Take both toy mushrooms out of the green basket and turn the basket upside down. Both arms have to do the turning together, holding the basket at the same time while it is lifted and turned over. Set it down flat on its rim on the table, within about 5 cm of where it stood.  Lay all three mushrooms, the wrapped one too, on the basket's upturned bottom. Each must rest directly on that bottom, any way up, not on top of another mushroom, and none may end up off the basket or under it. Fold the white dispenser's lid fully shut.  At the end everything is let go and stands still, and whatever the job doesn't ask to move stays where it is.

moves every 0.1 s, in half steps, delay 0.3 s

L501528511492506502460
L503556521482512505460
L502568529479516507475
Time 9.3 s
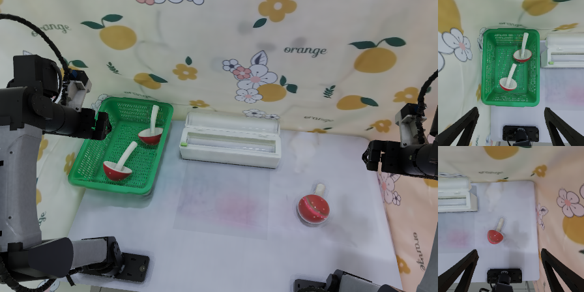C559 R596640325505588546599502486093 L420638347504588547599502488093

L503576535477520508500
L504576537480522509500
L504566532482522510500
L503570535480522509500
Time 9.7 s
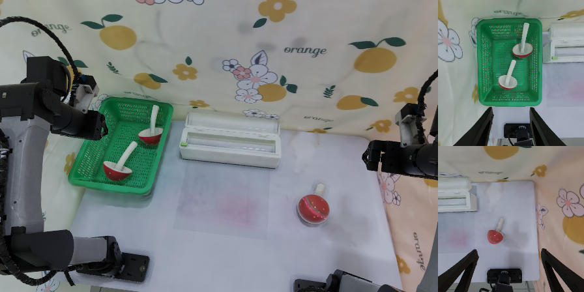C559 R596640325505588546599502486093 L420646349506592538599501483052

L502572538480524509500
L502570533480522509500
L503574530478522510500
L504572528478522510500
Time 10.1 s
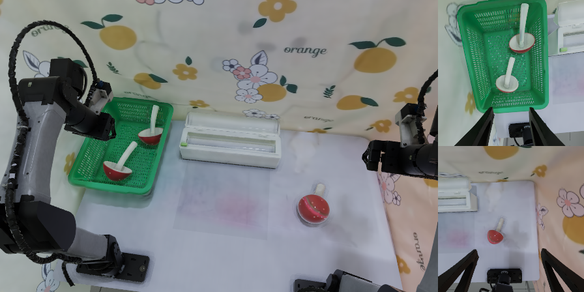C559 R596640325505588546599502486093 L421658354506596526597501474051

L504568525480522509500
L502548517485516506500
L500536513489514506500
L501530511489512506500
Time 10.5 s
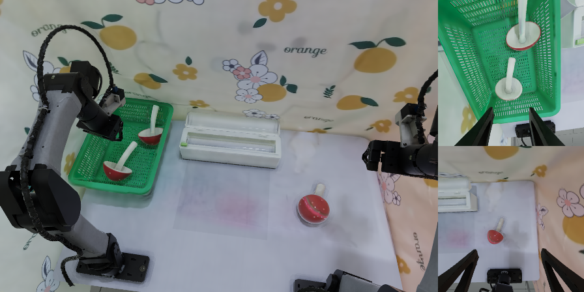C559 R596640325505588546599502486093 L421668359505599515594501466051

L502532512489512506500
L502530512489512504500
L502522512493510504500
L501514511495510503500
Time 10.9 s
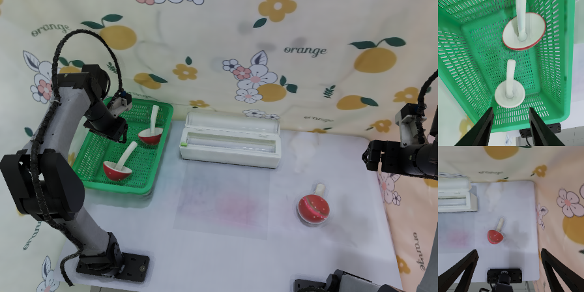C559 R596640325505588546599502486093 L421677361503600506591500459051

L503510510495508503500
L503512510493508504500
L503514510493508504500
L503510505495508503500
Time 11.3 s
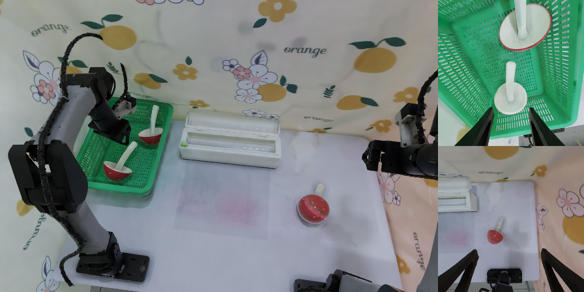C559 R596640325505588546599502486093 L421681363503600502590499456051

L501504502496506502500
hold
hold
hold
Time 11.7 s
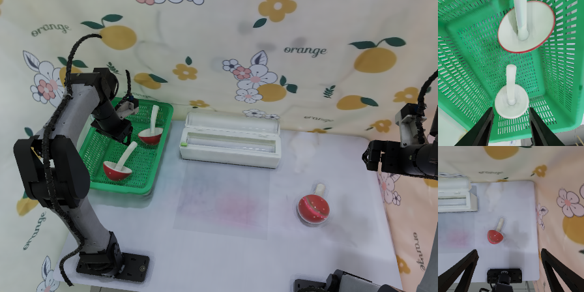C559 R596640325505588546599502486093 L422683364502600499589498454051

hold
hold
hold
hold
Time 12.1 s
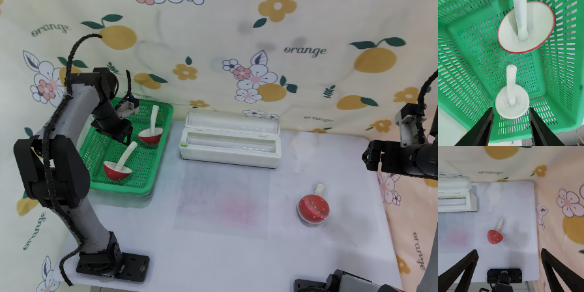C559 R596640325505588546599502486093 L421683364501600500588499453051

L503500496
L500500496
hold
hold
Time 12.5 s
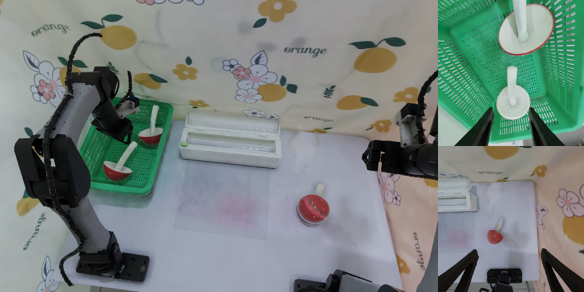C559 R596640325505588546599502486093 L422683365501600500588499452051

hold
hold
hold
L499528498
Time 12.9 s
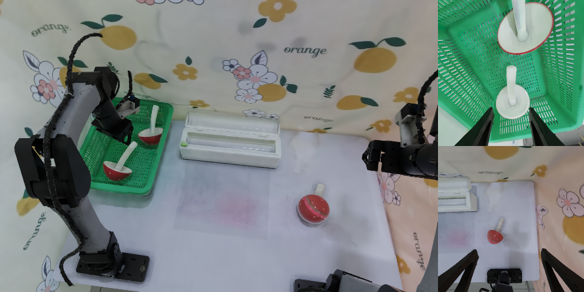C559 R596640325505588546599502486093 L422683365501600499588499452051

L499554498
L498574496
L497572499
L496560509
L496540514507500501500
L497536511
L498534508
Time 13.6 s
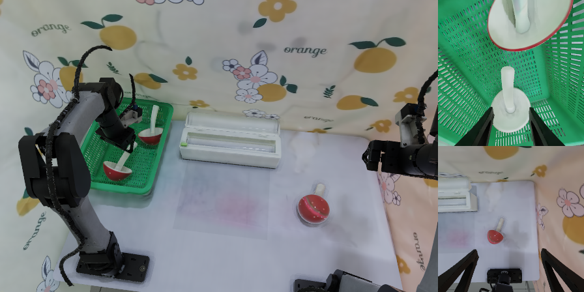C559 R596640325505588546599502486093 L422693362501600496588497452051

L496536502
L496534502
L496532500
L496530500
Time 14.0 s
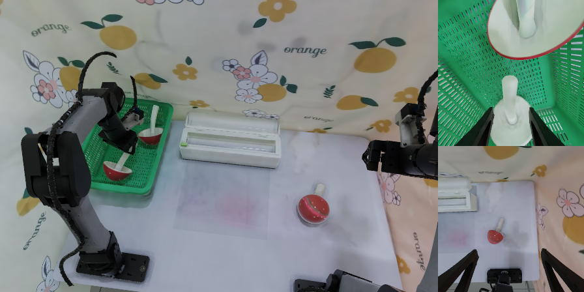C559 R596640325505588546599502486093 L422697363501600499588498452051

L497530499
L497528499
L497522499
L496516497
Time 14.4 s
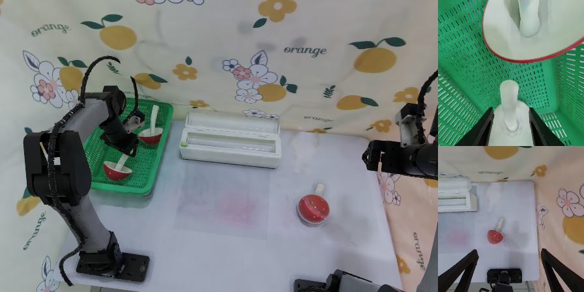C559 R596640325505588546599502486093 L422700363501600499588499452051

L496512497498498501460
L497512495498498501460
L497512495498498501468
L497512495497498499482
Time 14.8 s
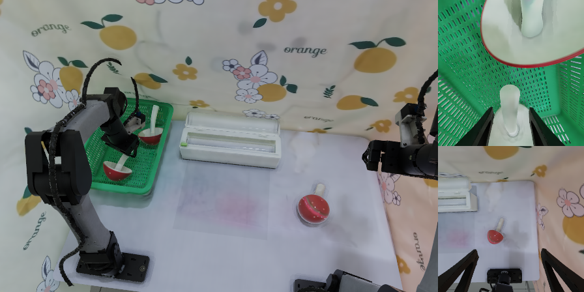C559 R596640325505588546599502486093 L422702364501600499588499452042

L497512495497498499482
L500510496497500499482
L500510496
L500510496
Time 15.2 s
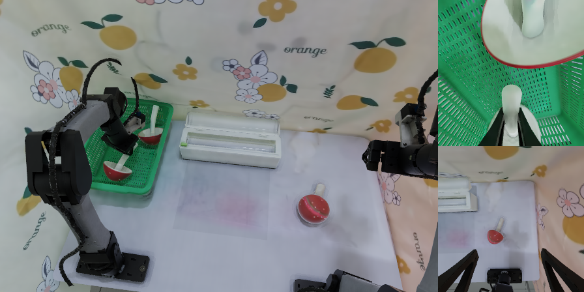C559 R596640325505588546599502486093 L422702364501600499588499452019

L499510494
L499510494
L501510493
L501510493
L501510493
L501508493
L501464493503500501490
L501418493507500501490
L500376496513500500490
L499336503521500500490
L500318504525500500490
L502322495521500500490
L514342472513498500490
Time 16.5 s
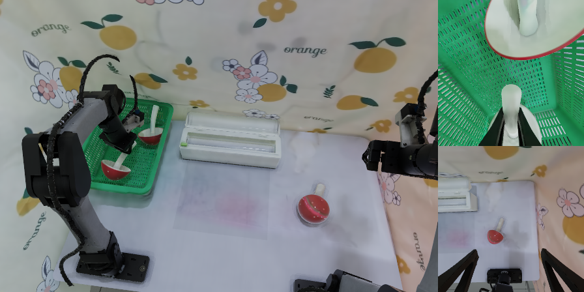C559 R596640325505588546599502486093 L422695364501600501588500452019

L528354455508496498490
L549400435503490496490
L566438425500488496490
L571472418495484496490
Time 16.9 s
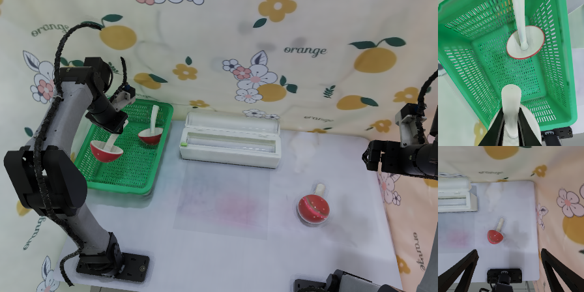C559 R596640325505588546599502486093 L422673367500599513588506452019

L569490422494482494490
L565498431496478493490
L565498435498478492490
L567498439501476493490
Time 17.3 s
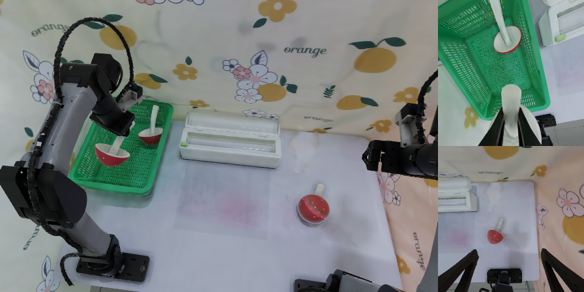C559 R596640325505588546599502486093 L432664357501599511588504453019

L569500442502476495490
L568502445502476495490
L568506449503476494490
L565508451503476494490
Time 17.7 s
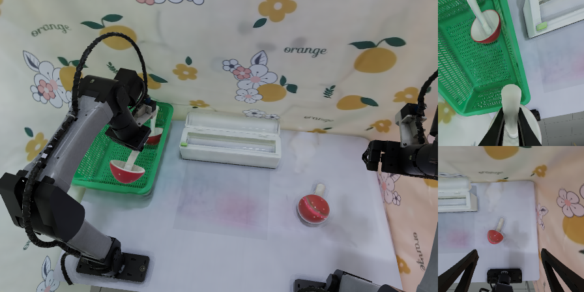C559 R596640325505588546599502486093 L443667346501600505591501458019

L566508450503476494490
L565510451503474494490
L565512451504474495490
L565514451504474495490
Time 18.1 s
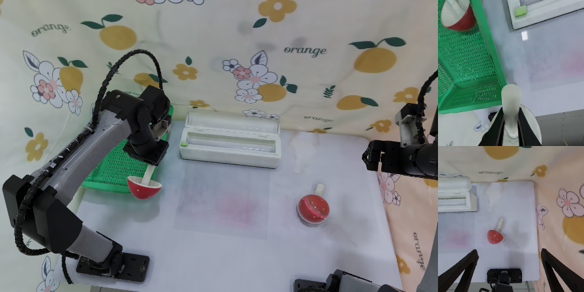C559 R596640325505588546599502486093 L453671338501600502593500463019

L566516453504476495490
L565518456504474495490
L563520457503474496490
L563528457501474497490
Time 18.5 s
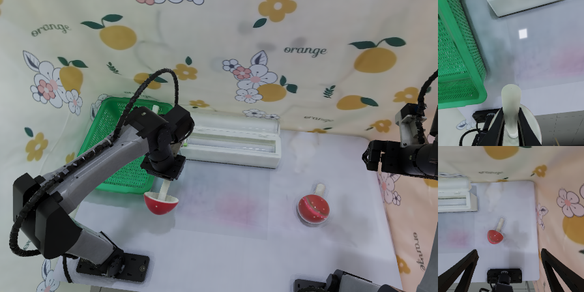C559 R596640325505588546599502486093 L464676329499600500595500468019

L563536457499476498490
L563540457499476498490
L553548464499478498490
L545554473500482496490
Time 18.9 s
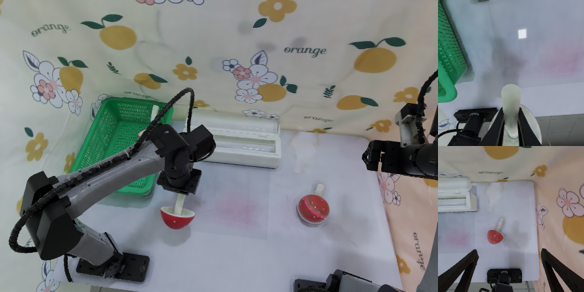C559 R596640325505588546599502486093 L475682320499600500597501475019

L535552481500484496490
L527532490502488495490
L525524496502490492490
L520522498502492492490
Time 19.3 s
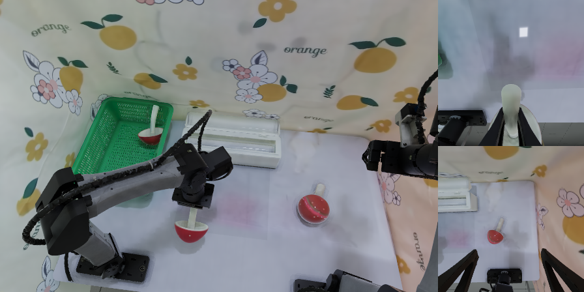C559 R596640325505588546599502486093 L482692314497600498598503481019

L514524497502494495490
L513522495
L514516497
L511514496
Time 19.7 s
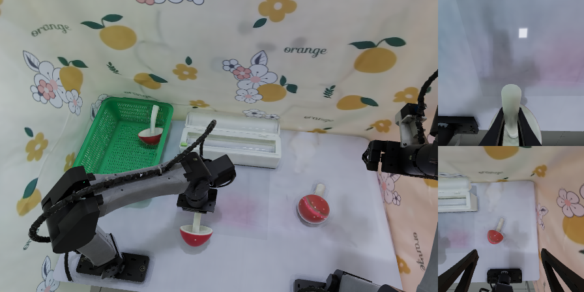C559 R596640325505588546599502486093 L484698313498600499599502484019

L511512496
L509512495
L509510495
L507506496
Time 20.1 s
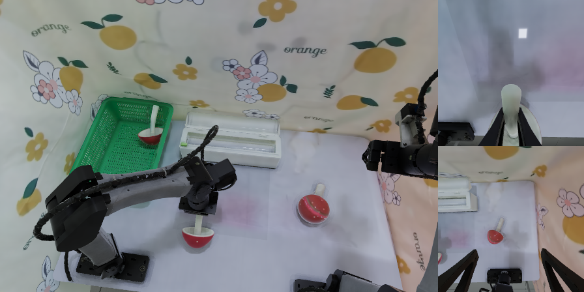C559 R596640325505588546599502486093 L485702313498600499599501485019

L507502496499498498524
L506500494499498498524
L503500494499498498521
L503496494
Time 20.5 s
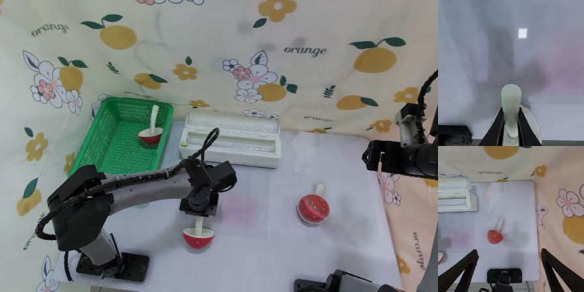C559 R596640325505588546599502486093 L485704313499600499599501485020

L503494494
L504492495
L504492498
L502494499
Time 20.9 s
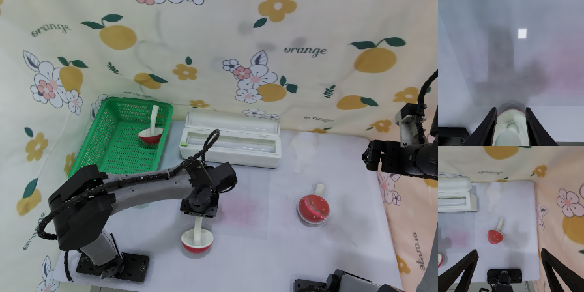C559 R596640325505588546599502486093 L486705313499600500599501485042

L503494501
L501494502
L501494502
L501494502
